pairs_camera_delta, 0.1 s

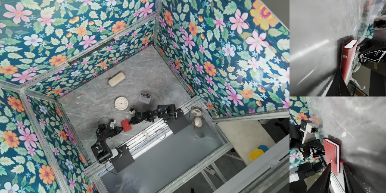R -129 246 1342, -75 45 48, 52 -5 85, 30. L -211 302 1344, 74 -18 64, 53 -44 -73, 0. Camera 1388, 0 -21 -98

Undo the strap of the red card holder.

R: position x=-6 y=+5 z=-3 rotation rx=+0.1 ry=-0.8 rz=-0.6 grip=+1 | L: position x=-3 y=-11 z=+0 rotation rx=+2.5 ry=-0.2 rz=-0.5
